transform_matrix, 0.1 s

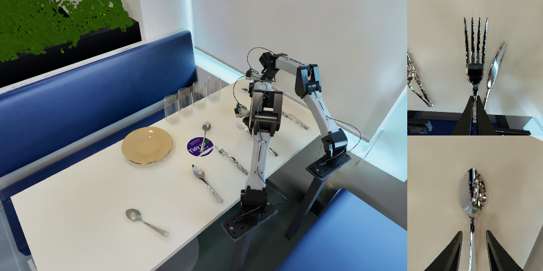R 565 -322 24, 30 15 -94, 46 -89 0, 42. L 297 -38 68, -3 2 -100, 16 -99 -2, 7. Camera -283 630 901, 59 -40 -71, -56 -83 0
right matrix: 0.838 0.458 0.297 0.565 0.434 -0.889 0.149 -0.322 0.332 0.004 -0.943 0.024; gripper: 0.042
left matrix: 0.987 0.158 -0.030 0.297 0.159 -0.987 0.020 -0.038 -0.026 -0.024 -0.999 0.068; gripper: 0.007

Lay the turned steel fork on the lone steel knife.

right matrix: 0.838 0.459 0.296 0.565 0.434 -0.889 0.149 -0.322 0.331 0.004 -0.944 0.024; gripper: 0.040
left matrix: 0.983 0.184 -0.018 0.302 0.184 -0.983 0.002 -0.041 -0.017 -0.005 -1.000 0.067; gripper: 0.000
